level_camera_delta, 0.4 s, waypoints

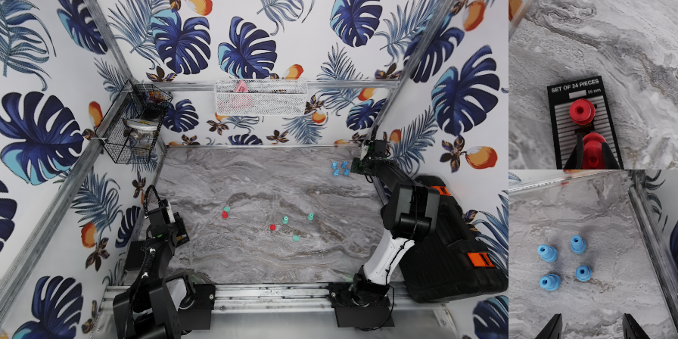R 478 761 621, 15 78 61, 97 0 -23, 47. L -334 817 369, -21 76 62, 94 -1 33, 16. Camera 884, 0 78 63, 100 1 0

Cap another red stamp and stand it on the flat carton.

R500500500500500500501 L501512495496500500484
